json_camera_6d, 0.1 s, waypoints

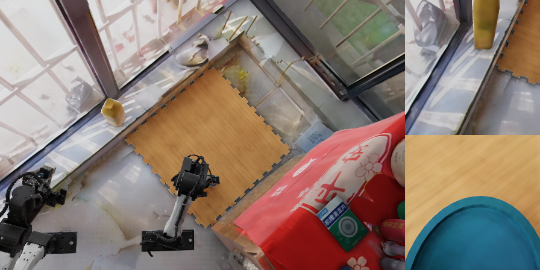R 17 218 1668, 54 11 84, 7 98 -18, 93. L -487 137 1176, 18 -58 80, 92 39 7, 93. Camera 1747, 12 -17 -98
{"right": {"position": [0.017, 0.218, 1.668], "rotation": [0.841, -0.152, -0.519, 0.069, 0.982, -0.175], "gripper": 0.093}, "left": {"position": [-0.487, 0.137, 1.176], "rotation": [0.352, -0.718, -0.601, 0.918, 0.391, 0.070], "gripper": 0.093}}

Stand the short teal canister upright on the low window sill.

{"right": {"position": [0.017, 0.218, 1.667], "rotation": [0.841, -0.151, -0.520, 0.070, 0.983, -0.172], "gripper": 0.094}, "left": {"position": [-0.498, 0.181, 1.183], "rotation": [0.379, -0.798, -0.469, 0.910, 0.412, 0.033], "gripper": 0.094}}
